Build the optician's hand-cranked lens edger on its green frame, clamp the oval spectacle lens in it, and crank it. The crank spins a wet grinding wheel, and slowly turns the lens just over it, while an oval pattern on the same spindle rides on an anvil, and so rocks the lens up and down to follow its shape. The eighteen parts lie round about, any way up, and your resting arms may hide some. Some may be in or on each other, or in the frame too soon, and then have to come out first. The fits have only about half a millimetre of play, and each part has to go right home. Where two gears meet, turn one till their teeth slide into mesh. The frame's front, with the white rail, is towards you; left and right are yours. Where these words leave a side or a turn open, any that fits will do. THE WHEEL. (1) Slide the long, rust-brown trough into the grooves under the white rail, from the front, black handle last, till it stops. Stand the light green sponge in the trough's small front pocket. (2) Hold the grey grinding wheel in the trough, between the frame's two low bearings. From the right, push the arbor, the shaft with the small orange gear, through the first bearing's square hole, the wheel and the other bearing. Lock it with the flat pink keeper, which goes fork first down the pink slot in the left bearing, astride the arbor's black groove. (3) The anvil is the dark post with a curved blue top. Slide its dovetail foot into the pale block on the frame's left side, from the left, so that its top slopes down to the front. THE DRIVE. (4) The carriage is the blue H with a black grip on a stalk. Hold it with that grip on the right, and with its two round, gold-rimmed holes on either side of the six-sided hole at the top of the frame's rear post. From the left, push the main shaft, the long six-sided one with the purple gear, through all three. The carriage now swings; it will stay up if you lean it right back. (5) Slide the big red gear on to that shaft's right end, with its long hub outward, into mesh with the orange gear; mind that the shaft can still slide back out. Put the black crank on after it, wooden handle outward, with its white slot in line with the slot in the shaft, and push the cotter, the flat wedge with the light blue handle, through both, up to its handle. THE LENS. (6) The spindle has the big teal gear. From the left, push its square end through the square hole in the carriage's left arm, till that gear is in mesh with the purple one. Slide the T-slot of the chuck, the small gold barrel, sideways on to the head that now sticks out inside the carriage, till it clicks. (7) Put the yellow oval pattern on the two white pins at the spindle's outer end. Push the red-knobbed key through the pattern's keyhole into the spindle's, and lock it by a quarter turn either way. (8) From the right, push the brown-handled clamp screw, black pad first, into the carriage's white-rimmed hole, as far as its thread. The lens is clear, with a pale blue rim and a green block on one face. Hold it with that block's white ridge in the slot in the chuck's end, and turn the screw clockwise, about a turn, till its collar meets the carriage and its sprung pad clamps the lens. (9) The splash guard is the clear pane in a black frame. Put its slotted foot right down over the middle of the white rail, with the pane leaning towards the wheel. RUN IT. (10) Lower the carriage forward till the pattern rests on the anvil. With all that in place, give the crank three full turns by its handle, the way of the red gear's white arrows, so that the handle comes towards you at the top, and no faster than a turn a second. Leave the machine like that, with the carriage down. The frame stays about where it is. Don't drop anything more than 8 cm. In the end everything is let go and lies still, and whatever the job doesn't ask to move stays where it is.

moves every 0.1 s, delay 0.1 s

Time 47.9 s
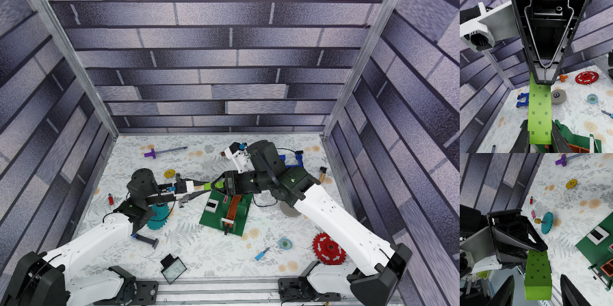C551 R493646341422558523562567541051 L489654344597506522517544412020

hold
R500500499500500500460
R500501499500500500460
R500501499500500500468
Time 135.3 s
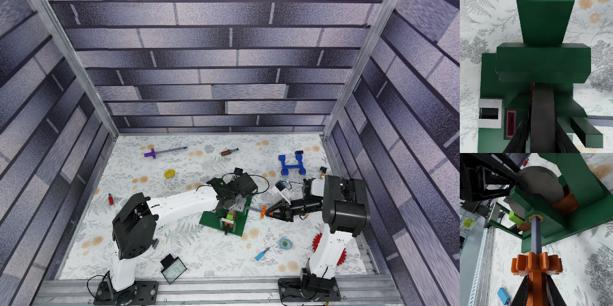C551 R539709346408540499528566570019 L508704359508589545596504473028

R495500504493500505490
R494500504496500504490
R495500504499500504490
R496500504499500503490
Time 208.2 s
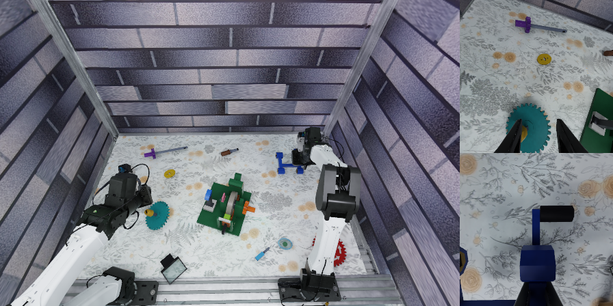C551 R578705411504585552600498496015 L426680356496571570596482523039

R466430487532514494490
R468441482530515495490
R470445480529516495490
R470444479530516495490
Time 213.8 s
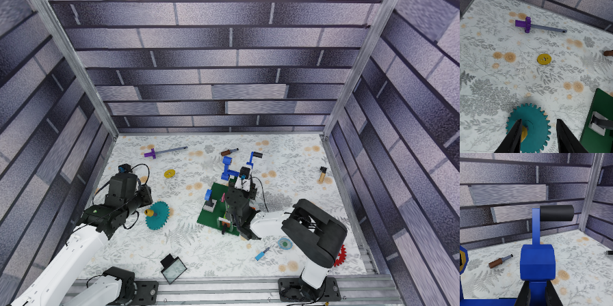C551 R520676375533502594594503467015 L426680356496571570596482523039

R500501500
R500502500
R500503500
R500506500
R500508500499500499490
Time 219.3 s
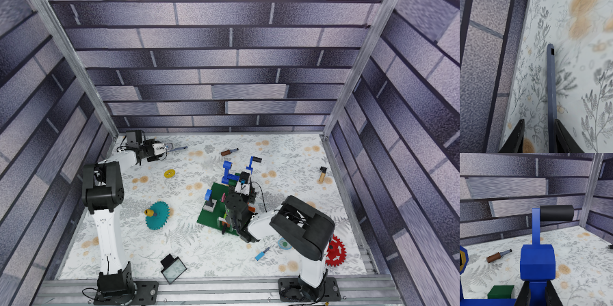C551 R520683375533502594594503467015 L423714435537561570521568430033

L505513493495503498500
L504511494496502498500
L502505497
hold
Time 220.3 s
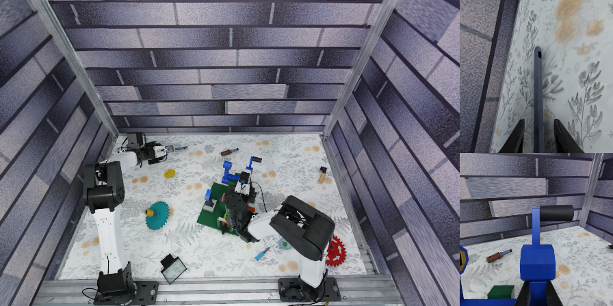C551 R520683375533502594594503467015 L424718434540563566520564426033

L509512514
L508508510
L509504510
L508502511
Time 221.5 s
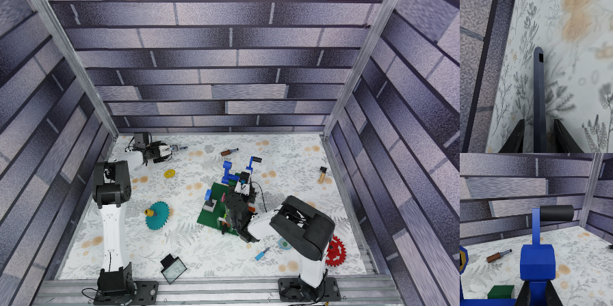C551 R520683375533502594594503467015 L427724439541563566520564426033

L504501504
L504501504
L503501503
L502502502
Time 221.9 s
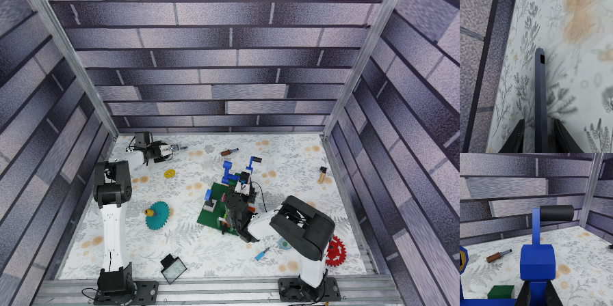C551 R520683375533502594594503467015 L428724440540563566520564426033

hold
hold
hold
hold
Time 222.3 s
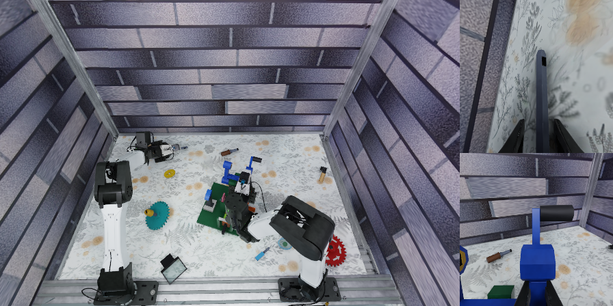C551 R520683375533502594594503467015 L428724440539563567521565427033

hold
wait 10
L500501499500500500467
L500501499500500500467
L500499500500500500487
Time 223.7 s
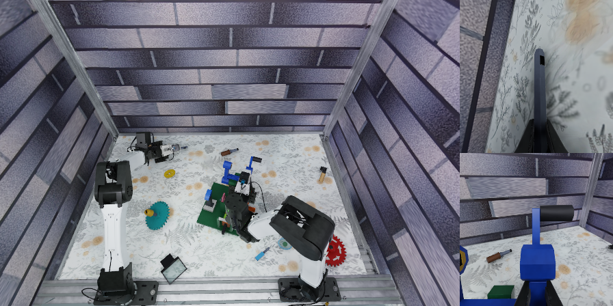C551 R520683375533502594594503467015 L428725440539564567521565427012

L500498500500500500489
L500498500500500500489
L500498500500501500489
L500498500
L500498500
L500491498499500499490
L500485496498500499490
L500478496
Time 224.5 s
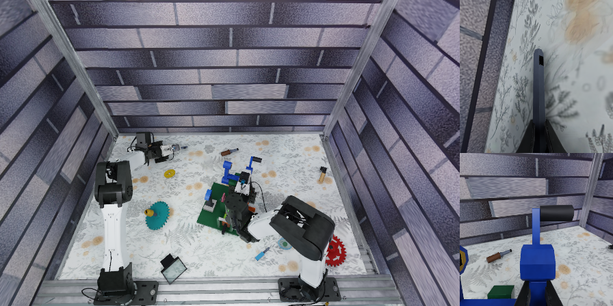C551 R520683375533502594594503467015 L428725440539564566521564426012

L501470497
L500465499501501500490
L500460501503501500490
L500461503505501500490
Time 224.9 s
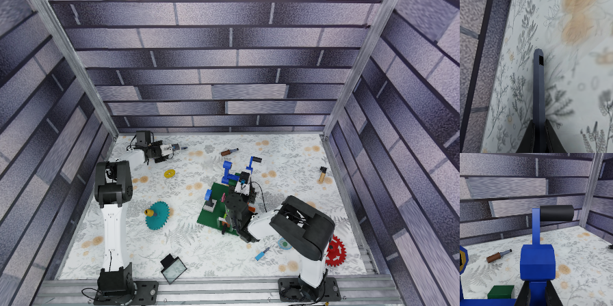C551 R520683375533502594594503467015 L428724439539567563522560423012

L501461504506501500490
L501461506508501500490
L500461506508501500490
L500462507508501500490
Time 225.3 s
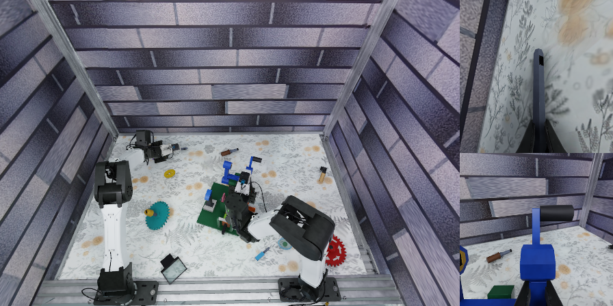C551 R520683375533502594594503467015 L429724438539568562522559422012

L500461507508501500490
L501463507508501500490
L501469507508501500490
L501481505505501500490
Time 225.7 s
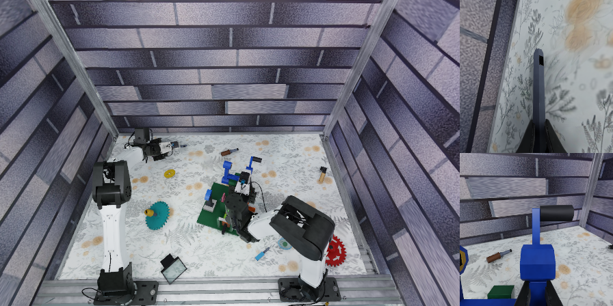C551 R520683375533502594594503467015 L429716439539565565521562425012

L501494504
L501503502
L501506500
L501507500
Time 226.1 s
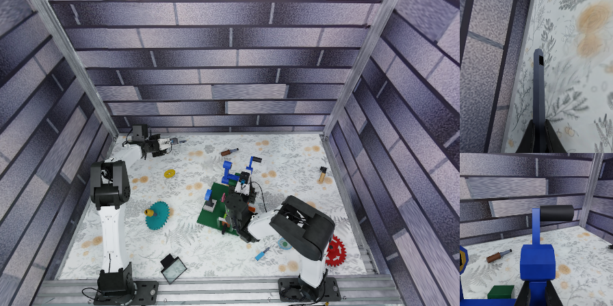C551 R520683375533502594594503467015 L429713440539563567521565427012

L500508500
L500507500
L500507500
L500508499
L500508499
L500508499
L500508499
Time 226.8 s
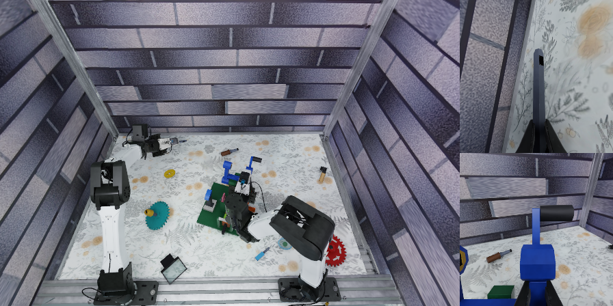C551 R520683375533502594594503467015 L429712440540563567520565427012

L500507499
L500506499
L500503499
hold
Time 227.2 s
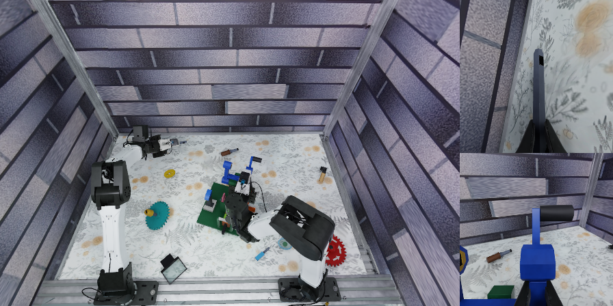C551 R520683375533502594594503467015 L429714440540564566521564426012

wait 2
L512491491506506499490
L523483482511512499490
L536477462514519498490
L547460452518523497490
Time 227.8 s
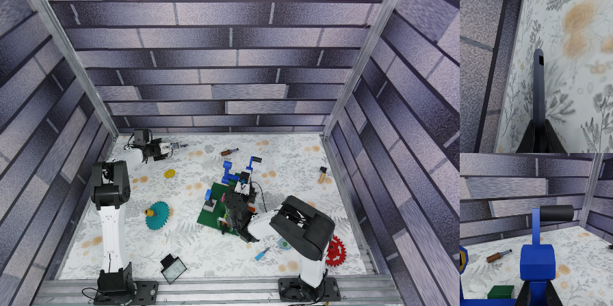C551 R520683375533502594594503467015 L432720433545563563516564425012

L555444448522525496490
L556439448524526496490
L554446447522526496490
L551456444520525496490
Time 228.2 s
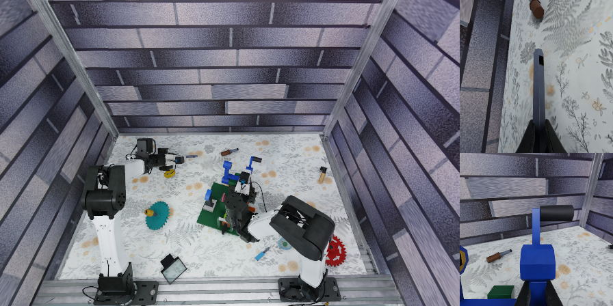C551 R520683375533502594594503467015 L449710415562552559501574433012

L548464443517523496490
L546468442515522496490
L542468448514520497490
L537469454514518497490
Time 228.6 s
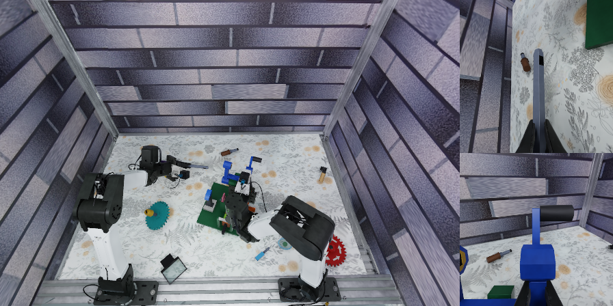C551 R520683375533502594594503467015 L463704397576544548490581442012

L530473462512514497490
L525478467509511497490
L520484475506507498490
L517488482504504499490
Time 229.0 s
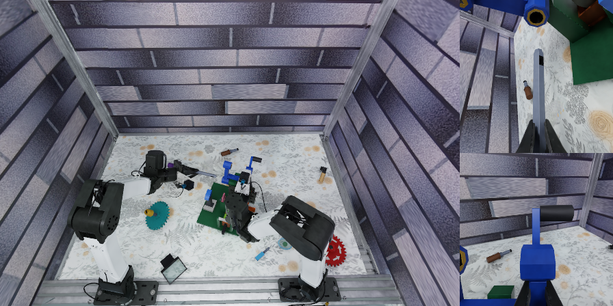C551 R520683375533502594594503467015 L472700388582539541485585450012

L511489488503502499490
L505490493
L500490495
L499490496
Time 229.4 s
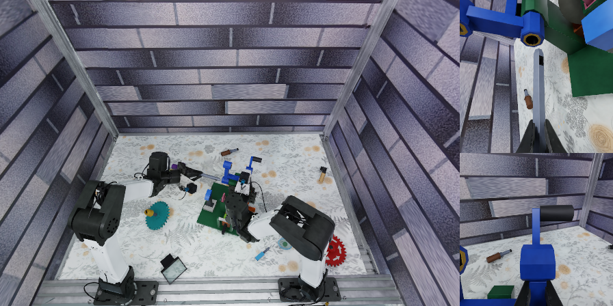C551 R520683375533502594594503467015 L475699386584538540484586452012

L499491496
L499491495
L499492497
L500495499
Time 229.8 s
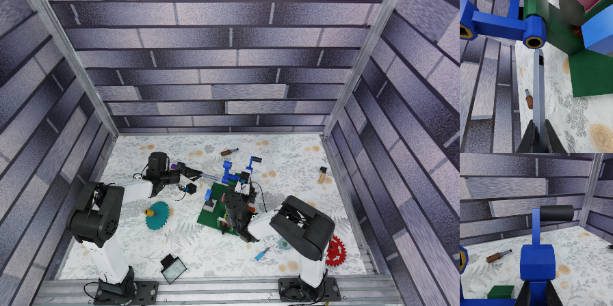C551 R520683375533502594594503467015 L475697385584537540484587453012

hold
hold
L500502500
hold
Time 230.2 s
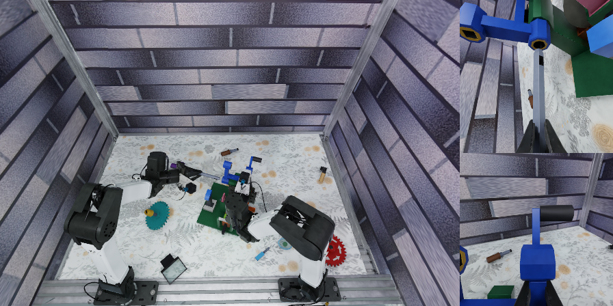C551 R520683375533502594594503467015 L475696385584536541485587453012

hold
hold
R500501500499500499490 L503501499499500501490
R500502500 L506502498498500501490
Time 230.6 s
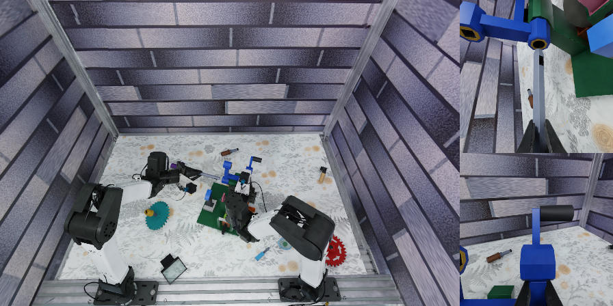C551 R520683375533502594594503467015 L475697385583537541485587453012

R500502500498500499490 L506502497497500501490
R501502499 L504501498
R501502499
R501500499498500501490
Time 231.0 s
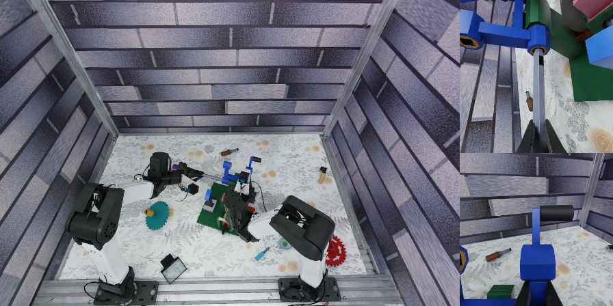C551 R520684375533503594594501467015 L477697384583538540484586452012

R501498499
R501498500 L500498501
R501498499 L500498501
R501497499 L500497502
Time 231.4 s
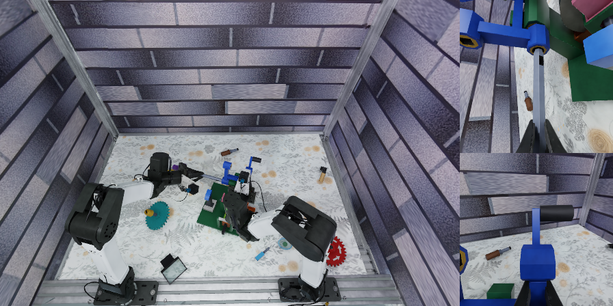C551 R520684375533505594594501467015 L477698384583539540484585450012

R501497499 L500496502
R501497500 L500496503
R501497500 L500496503
R501497499 L500496502
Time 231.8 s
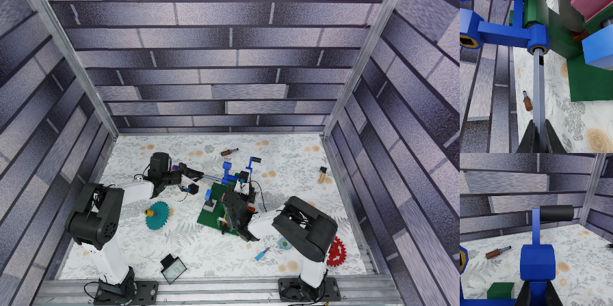C551 R520684375533506594594501467015 L477698384583539540484585450012

R501497499 L500498501
R501497499
R502498500
R501498500
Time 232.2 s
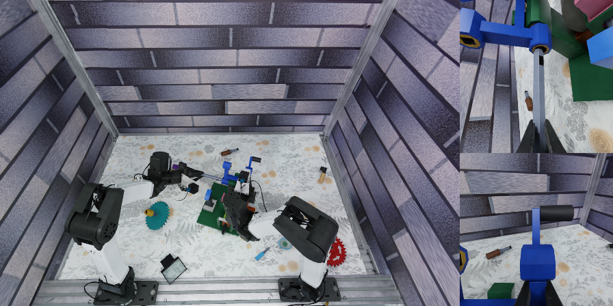C551 R520684375533505594594501467015 L477697384583539540484585451012

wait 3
L500500500499500500490
L500501499498500500490
L500500501
L499500501
hold
L500502499
L500503498
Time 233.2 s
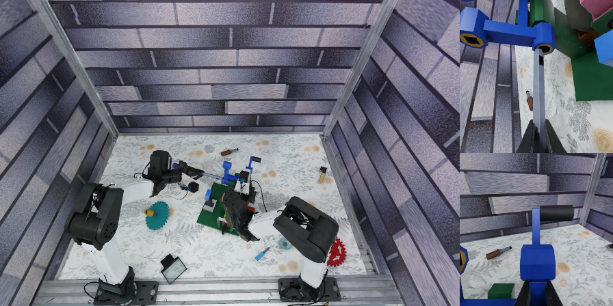C551 R520683375533505594594501467015 L477696385583539540484585451012

L500503498
L499503499
hold
hold
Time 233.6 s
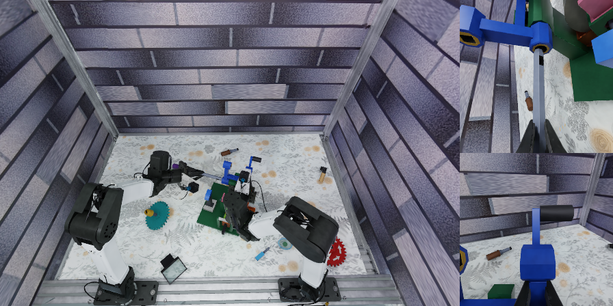C551 R520683375533505594594502467015 L477697384583539539484585449012

hold
hold
L500501499498501500490
L500502499
L500502499
